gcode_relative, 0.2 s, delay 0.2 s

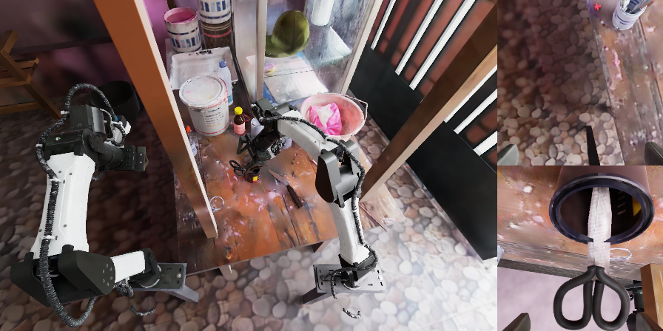R 360 22 124, -17 59 -79, -91 -41 -11, 76. L 275 358 241, 47 2 -88, 1 -100 -2, 93. Camera -129 -5 826, 56 1 -83, 1 -100 -1

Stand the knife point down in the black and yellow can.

T1 G91 G1 X-5.7 Y-12.2 Z-3.2 A-0.7 B-7.0 C4.3 S58.4
T2 G91 G1 X0.0 Y0.0 Z0.0 A0.0 B0.0 C0.0 S94.0
